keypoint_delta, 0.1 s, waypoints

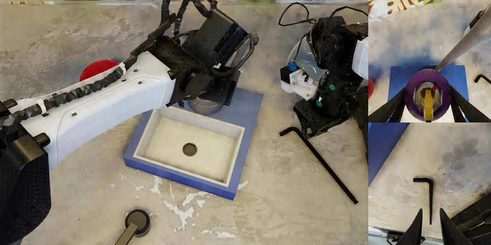R 264 636 329, 4 100 -7, 87 0 50, 31. L 49 582 413, 20 82 54, 94 0 -35, 74. Camera 696, 0 88 48, 100 0 0

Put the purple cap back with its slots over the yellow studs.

R501499500494500498502501503 L492504504473502499556501484
